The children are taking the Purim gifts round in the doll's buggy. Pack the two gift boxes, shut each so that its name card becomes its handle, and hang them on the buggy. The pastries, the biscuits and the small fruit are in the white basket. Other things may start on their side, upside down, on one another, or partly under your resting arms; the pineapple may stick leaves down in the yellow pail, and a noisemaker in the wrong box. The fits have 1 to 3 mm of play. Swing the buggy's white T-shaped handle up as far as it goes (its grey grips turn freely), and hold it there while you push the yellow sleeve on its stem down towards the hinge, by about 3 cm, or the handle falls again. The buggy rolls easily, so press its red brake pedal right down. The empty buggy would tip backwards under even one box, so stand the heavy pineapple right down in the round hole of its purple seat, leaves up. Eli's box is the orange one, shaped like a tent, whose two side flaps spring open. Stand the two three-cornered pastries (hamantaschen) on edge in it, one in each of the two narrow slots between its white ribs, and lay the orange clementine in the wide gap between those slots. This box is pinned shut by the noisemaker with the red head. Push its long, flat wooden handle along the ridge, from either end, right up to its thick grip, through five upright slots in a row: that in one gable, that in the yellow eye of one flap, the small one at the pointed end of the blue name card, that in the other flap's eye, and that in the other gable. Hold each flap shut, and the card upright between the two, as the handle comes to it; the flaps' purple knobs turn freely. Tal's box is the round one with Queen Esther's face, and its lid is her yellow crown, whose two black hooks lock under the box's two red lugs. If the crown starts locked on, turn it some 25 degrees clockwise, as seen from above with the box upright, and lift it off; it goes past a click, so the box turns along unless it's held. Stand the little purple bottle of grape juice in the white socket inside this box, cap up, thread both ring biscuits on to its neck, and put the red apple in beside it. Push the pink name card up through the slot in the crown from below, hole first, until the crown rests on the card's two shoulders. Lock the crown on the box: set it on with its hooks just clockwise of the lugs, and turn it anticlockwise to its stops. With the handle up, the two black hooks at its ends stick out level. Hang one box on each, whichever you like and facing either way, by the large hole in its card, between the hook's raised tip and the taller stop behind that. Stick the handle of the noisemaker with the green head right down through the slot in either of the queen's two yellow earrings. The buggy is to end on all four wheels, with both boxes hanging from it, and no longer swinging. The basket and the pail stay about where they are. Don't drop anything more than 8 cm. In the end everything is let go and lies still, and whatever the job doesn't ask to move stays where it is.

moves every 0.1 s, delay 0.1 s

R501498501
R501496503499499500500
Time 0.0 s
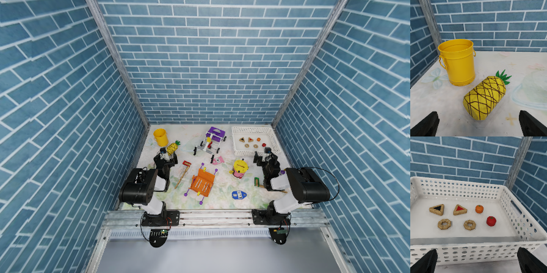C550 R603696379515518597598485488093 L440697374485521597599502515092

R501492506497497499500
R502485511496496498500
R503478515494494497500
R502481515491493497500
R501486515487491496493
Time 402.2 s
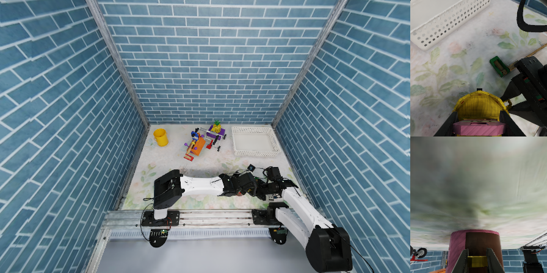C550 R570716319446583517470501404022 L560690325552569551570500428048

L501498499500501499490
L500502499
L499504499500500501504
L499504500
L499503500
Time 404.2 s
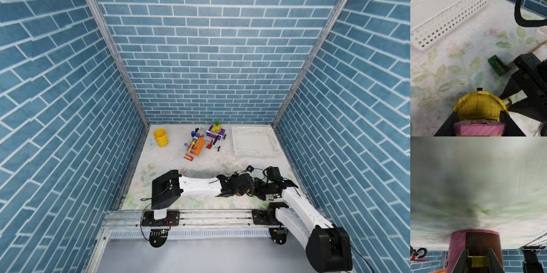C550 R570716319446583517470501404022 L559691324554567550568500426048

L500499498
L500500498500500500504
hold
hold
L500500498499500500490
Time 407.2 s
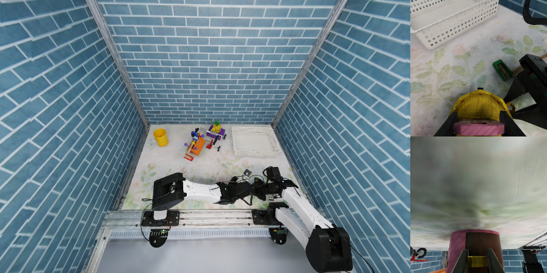C550 R569716319446583517471500404022 L559695323552559562576500435048

L499495501499486500490
L498495501499485500504
L498496501499486499500
L497496502499486499500
L498496502499490499490
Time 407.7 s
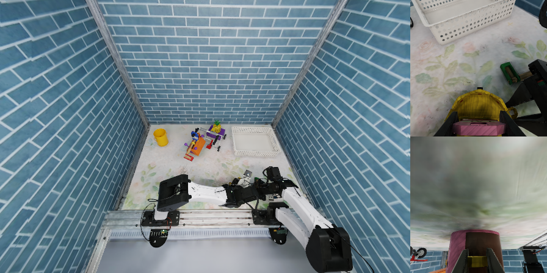C550 R569716319446583517471501404022 L559695323542559569585501448048

L498496501499493499490
L499495501499496499504
L499496501499497499500
L500496501499497499500
L500495501499497499490
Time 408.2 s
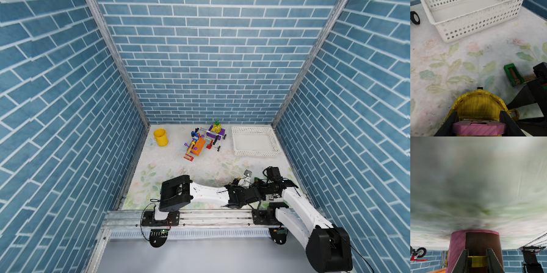C550 R569716319446583517471501404022 L559695323538559571588501452048

L500496501
L500496501500498498504
L500496501
L500496501
L500496501501499498490
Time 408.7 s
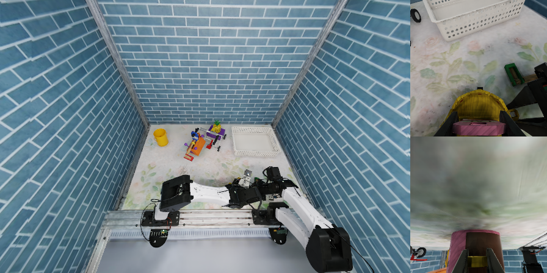C550 R569716319446582517471501404022 L559695323537560571588501453048

L500496501
L500496501501499499504
L500496501
L500496501
L501496501501500499490
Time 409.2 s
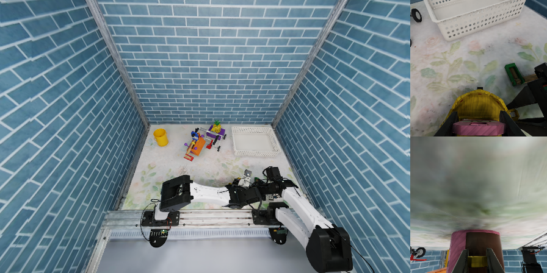C550 R569716319446582517472501404022 L558695323537560571589501454048

L501496501
L501497501501500499504
L501497501
L501497501
L501497501500500499490
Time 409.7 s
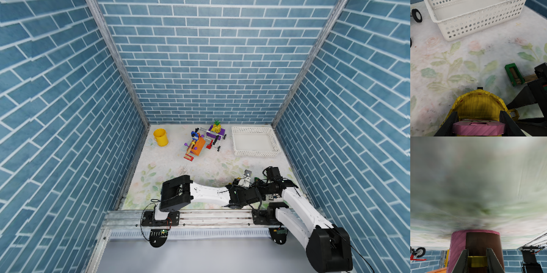C550 R569716319446582517472501404022 L558695323536560571589501454048

L501497500
L501497500500500499504
L501497500
L501497500
L502497503500498499490
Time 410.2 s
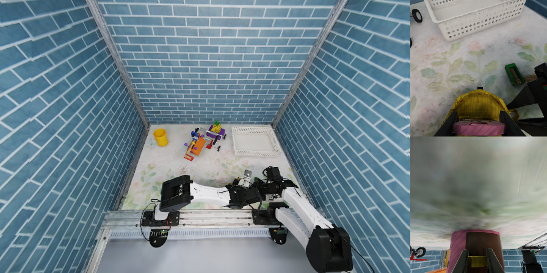C550 R569716319446582517471501404022 L558695323536560571589501454048

L502497506500496499490
L503497508500494499504
L503498507500494499500
L504499507500495498500
L503501505500497499490
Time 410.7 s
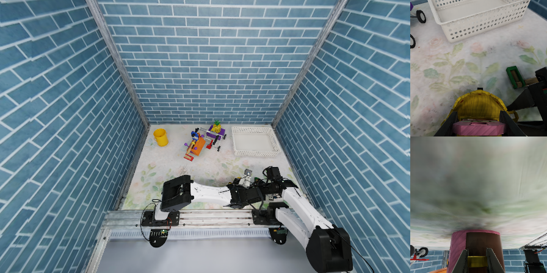C550 R569716319446582518469501405022 L559693324534559573590500457048

R499500498501497500490 L502506503
R499500498501497500490 L502506503500500501504
R499500498501497500490 L502506503
R499500498501497500490 L502506503
R498500498501497500490 L502506503500501502490
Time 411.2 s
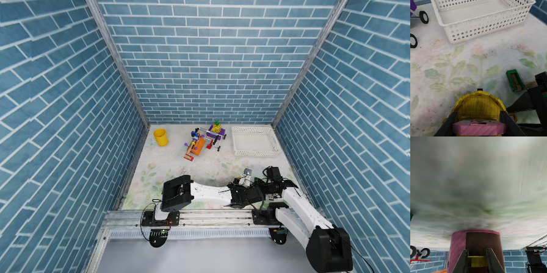C550 R570716320447583519468501405022 L559693324534558574591499459048

R498500498 L502504502
R499500498 L501504502499501501504
R499500498 L501504502
R499500498 L501504502
R499500498 L501505501499501501490
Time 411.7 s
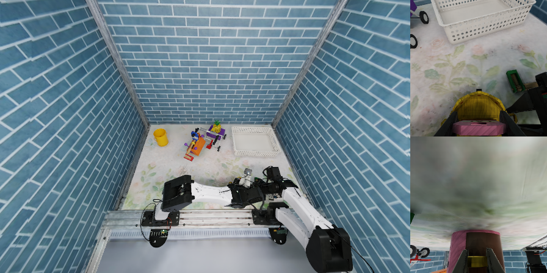C550 R570716320447583519469502405022 L559693324533558574591499459048

R499500498 L501504501
R499500498 L501504501499501501504
R499500498 L500504500499499501500
R499500498 L500504498499496501500
R499500498 L499504497499493501490
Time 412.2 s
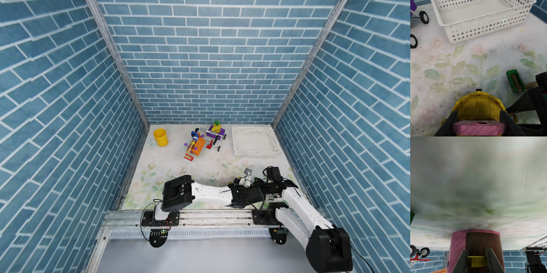C550 R570716320447583519469502405022 L559693324533559574591500460048

R499500498 L497504496499490500490
R499500498 L496505496499490499504
R499500498 L494505496499490499500
R499500497 L495504497499493499500
R499500497 L495504497499495500490
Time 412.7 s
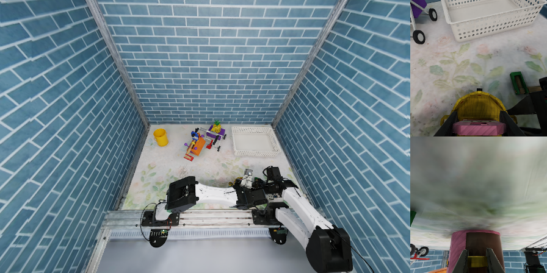C550 R570716320447583519470503405022 L559693324525559577595500468048

R499500497 L496505497
R499501497 L496505497500498500504
R499501497 L496505497
R499501497 L497504497
R499500497 L497504497500500501490
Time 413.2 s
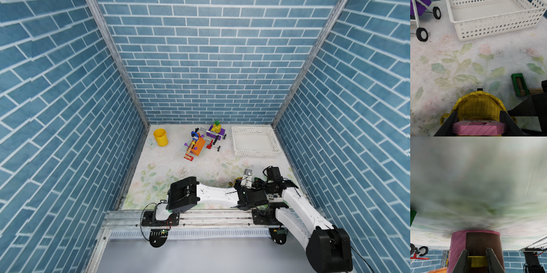C550 R570716320447583519470503405022 L559693324524559578596499472048

R499500498 L497504498
L497504498500501502504
L497504499
L497504499
L497504499499501502490
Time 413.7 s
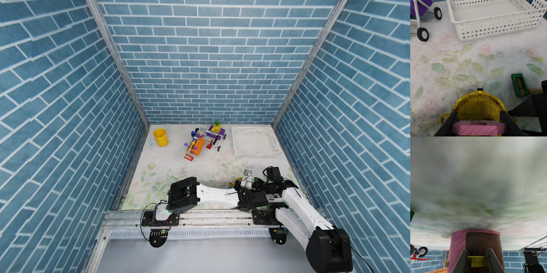C550 R570716319447583519470503405022 L559693323524558578596498472048

L497504500
L498503499498501502504
hold
hold
R500500502 L499500500499501502490
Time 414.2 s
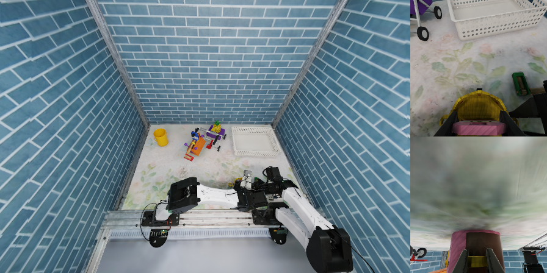C550 R570716319447583517471501404022 L559694323523558578596499472048

R501500502
R501500503 L499499500499500501504
R501500503
R501500503 L500498500
R501500503 L501497500500500500490
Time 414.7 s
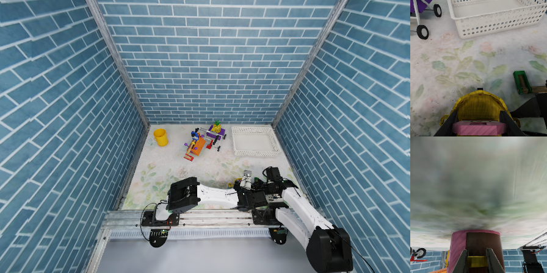C550 R569716318446583517471500404022 L558694323523559577596500472048

R502500504 L501497500
R502500504 L501498500500500500504
R502500504
R502500504
R502500504 L501499501501500499490
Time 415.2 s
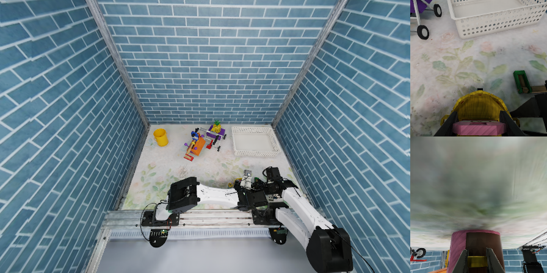C550 R569716318446582517471500404022 L558694323523559577596500472048

R501500503
R501500502 L500500500501498499504
R501500502 L499500499500496499500
R502500502 L498500498500494499500
R502500502 L497501497501493500490
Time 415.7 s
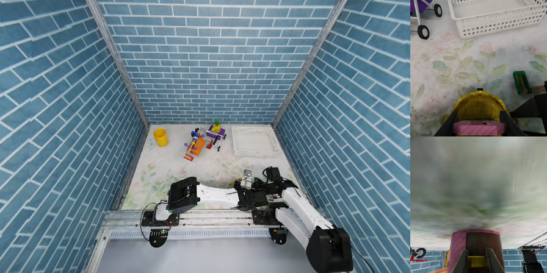C550 R569716318446582517471500404022 L558693323522560577596499473048

L496502498501494501490
L496502498502496500504
L496502498502497500500
L496502498502497500500
L496503498502497500490
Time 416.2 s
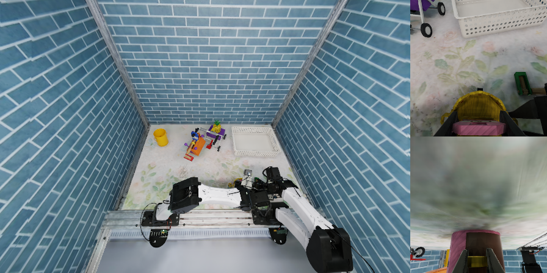C550 R569716319446582517472502404022 L558693323519560577597500476048

L496503499502497500490
L497502500501498500504
L497502500
L498502500
L498502500500499500490
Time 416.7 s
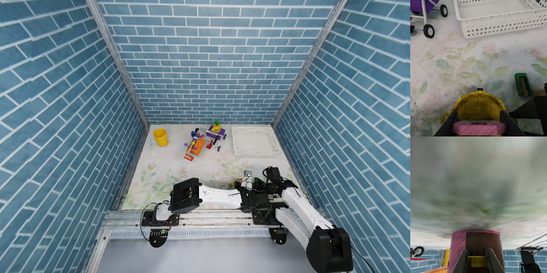C550 R569716319446582517473502404022 L558693323519559579597499477048

L498502500
L499502500500500500504
L499502500
L499502500
L498503500500500501490
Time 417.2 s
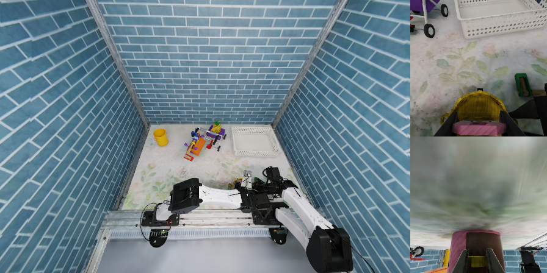C550 R569716319446582517473502404022 L558693323518559579598499478048

L498503500
L498503500499500501504
L498502500
L499502500
L499502500499500501490
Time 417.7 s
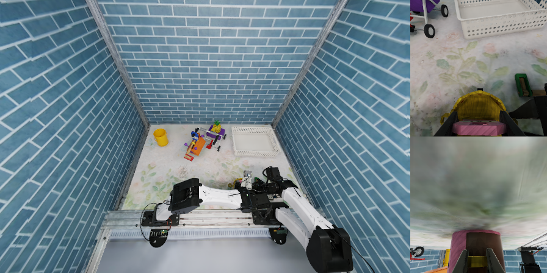C550 R569716319446582517473502404022 L558693323518558579598499478048

L499502500
L499502500499500501504
L499502500
L499502500
L499502500499500501490
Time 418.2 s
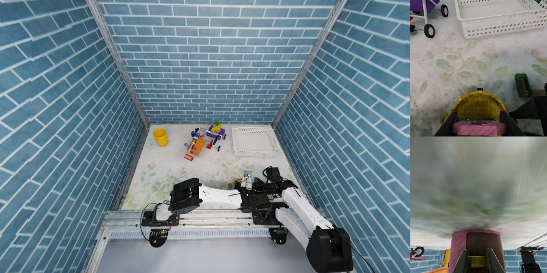C550 R569716319446582517473502404022 L558693323518558579598499478048

R500499501499502500516 L499502500
R500499501499501500516 L499502500499500501504
R503493500501500500512 L500498500
R505486499503496500500 L503492499
R509475496504492500500 L504479498500503500490
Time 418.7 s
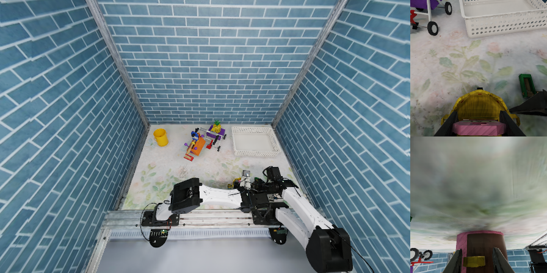C550 R571715320448583519464498407037 L556694323516559579598499481048

R511469490504486500500 L505467498501503500490
R506476487505476500500 L502453502500503499504
R499488484506467500500 L498444506500504498500
R493499483505466501500 L496448507500504497500
R493500486507466501500 L489444512499505496490
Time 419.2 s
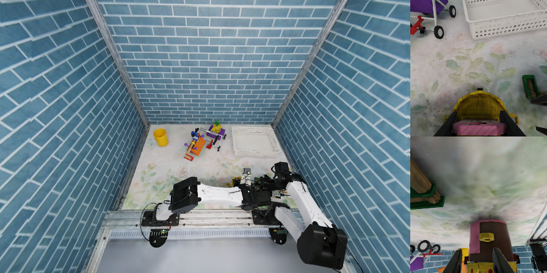C550 R576707321449584516466497406037 L554689324512561578598504482048

R495497491509467502500 L486441515499507494490
R495495494510467502500 L484442515499508494504
R496496494510467502500 L479447517499509495500
R495496493510466502500 L479453517499510496500
R496497492510467503500 L480459516498511497490
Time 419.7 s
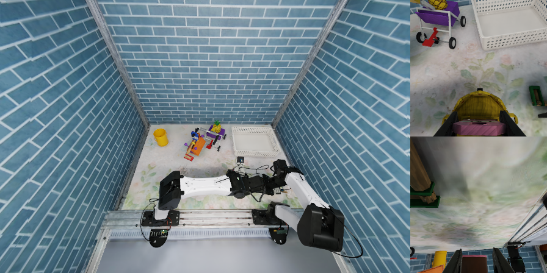C550 R576707320447585503488496401037 L544676332513564576598502481048

R497497492510467502500 L481460518498512496490
R497498491509466502500 L481459518499512495504
R498498491509467502500 L481460517499513495500
R498498492509467502500 L481462518500513494500
R498499491508466503500 L480464519500514494490
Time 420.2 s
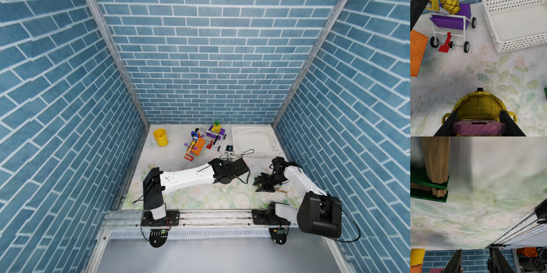C550 R577707320447585494509499400037 L531669341514569571597503478048

R498498491508467503500 L482467519500514494490
R498499490507466503500 L482468520501514494504
R498498489508466503500 L483469521501515493500
R498498489507466504500 L484471520502515493500
R498498490506466504500 L491471522503515493490
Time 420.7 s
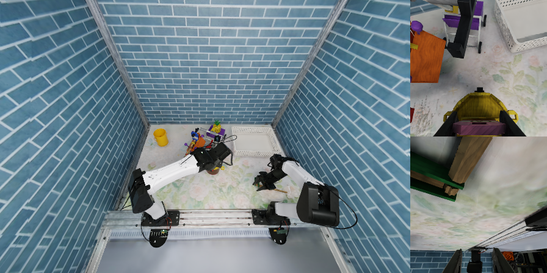C550 R578707321450586485532502405037 L516667350516575564597501474048

R498498490506466504500 L500471521504515493490
R498498490506467504500 L507473520505515493504
R498497489505472505500 L513471515507514492500
R498497488504473505500 L520470515509512492500
R498497488504473505500 L526471515509511492490
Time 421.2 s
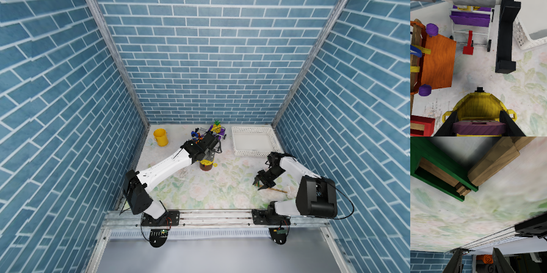C550 R579707321455587478550503414037 L508668357519579558595500469048

R497498489504473505500 L527471517510510492490
R497498489503474506500 L525470518510508491504
R497498489503475506500 L523468517511508491500
R498497490503470506500 L522465515511507491500
R499497490504465506500 L521465513511507491490
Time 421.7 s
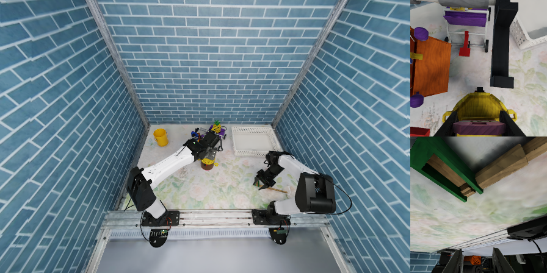C550 R580708321459587473562504421037 L510670359520580556594500467048

R500497490504461506500 L520465511511507491490
R501497489504459506500 L518466509511507491504
R502497488503458505500 L518466509511507491500
R503497489502458505500 L518467509511507491500
R502497488501466506500 L516468508510506491490
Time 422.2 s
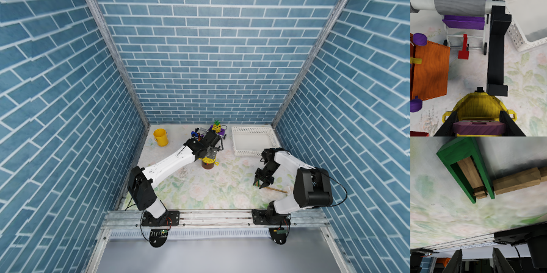C550 R581708322470589465582505443037 L511668360521579557594500465048

R501497488500473507500 L513474506508505493490
R499497487499479507500 L508480503506503495504
R498497487499482507500 L504487501504502496500
R497497488499483507500 L501493500
R497497488498484507500 L500498499500500499490
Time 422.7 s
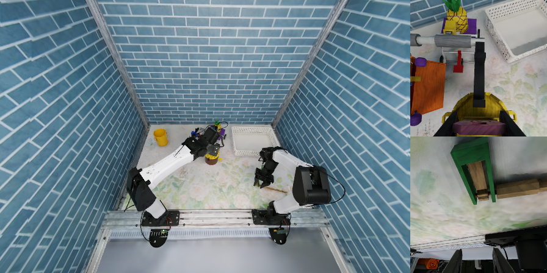C550 R582708322475589463589505454037 L515661362530573562592496460048

R497497489499485507500 L499503499
R498498492500487506500 L499505500499499501504
R499499495501489506500 L499505500
R499500497501491504500 L499505500
R499501499501494504500 L499505500499499501490
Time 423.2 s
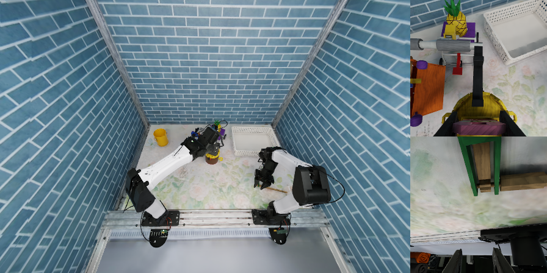C550 R581707319476588459592507462037 L515660362531572563592496460048

R499501499501496503500 L499505500
R500501500501498502500 L499505500499499501504
L499505500
L499505500
L499505500499500501490
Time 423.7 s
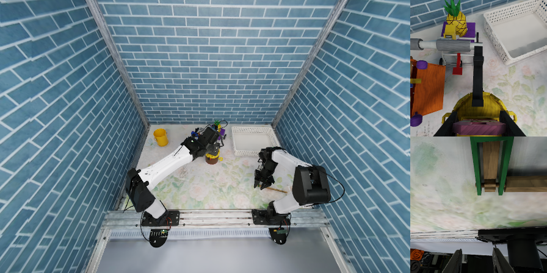C550 R581707319476588458594510467037 L515660362531572563592496460048

L499505500
L499504500499500501504
L499503500
L500502500
L500502500499500501490
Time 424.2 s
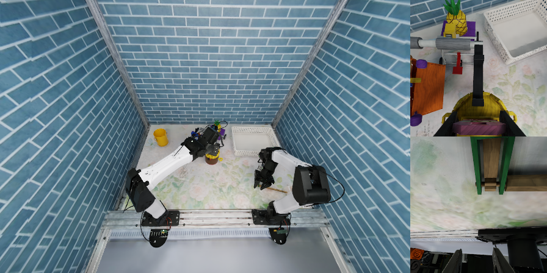C550 R581707319476587458594510467037 L515660362531572562592496460048

L500502500
L500502500499500501504
hold
L500498500
L500497500501500499490
